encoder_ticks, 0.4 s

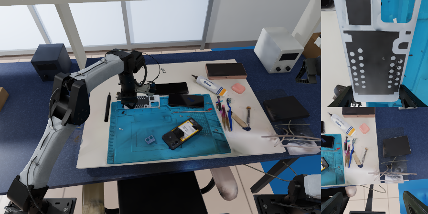R joints -12 77 98 -85 -7 -12, 275 -439 310, 45 2 -89, 2 -100 -1, 92. L joints -30 150 138 -75 -1 55, 447 142 28, 7 -1 -100, -99 -8 -6, 70. Camera -157 19 710, 64 -1 -77, -1 -100 0
1912,2929,3164,1086,1973,1917,92,1705,3750,3621,1196,2035,2677,70

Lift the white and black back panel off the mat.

1912,2929,3164,1086,1973,1917,92,1706,3740,3615,1199,2042,2675,59
